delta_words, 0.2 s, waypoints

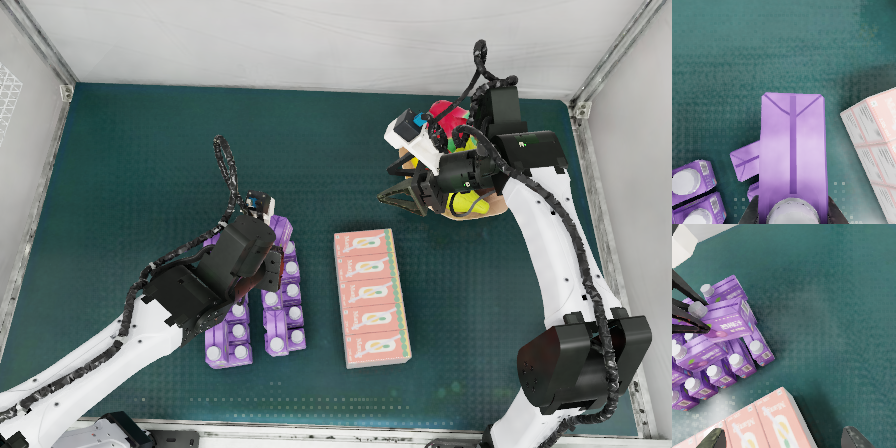R 94 668 357, -82 56 13, 31 24 92, 56. L -99 760 279, 25 77 59, 96 -12 -26, 29. Camera 907, 1 92 39, 100 -2 0

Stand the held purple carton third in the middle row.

R right 0 open 1 L left 14 down 2 away 19 tipaway 3 ccw 17 tipleft 5 close 5
